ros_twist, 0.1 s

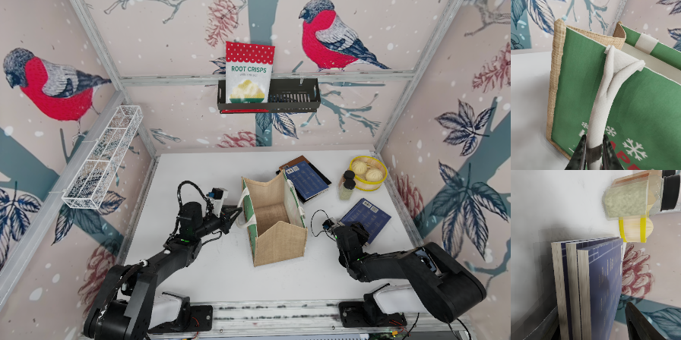R 274 -324 43, 75 -48 -46, 29 -38 88, 56. L 310 121 168, 59 -77 -25, -70 -64 31, 13. Camera -121 56 899, 64 0 -77, -2 -100 -2

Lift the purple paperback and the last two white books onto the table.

right_twist: {linear: {x: 0.001, y: 0.000, z: 0.003}, angular: {x: 0.00, y: 0.00, z: 0.00}}
right_gripper: {position: 0.056}
left_twist: {linear: {x: 0.000, y: 0.000, z: 0.000}, angular: {x: 0.00, y: 0.00, z: 0.00}}
left_gripper: {position: 0.000}
